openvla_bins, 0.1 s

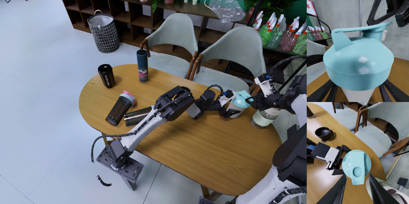R 469 -15 701, -19 -10 98, 95 -27 16, 52. L 444 19 804, 100 -1 1, 2 79 -62, 80. Camera 714, 0 -63 -78

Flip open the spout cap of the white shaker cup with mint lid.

128 128 128 128 128 128 129 128 128 128 128 128 128 127
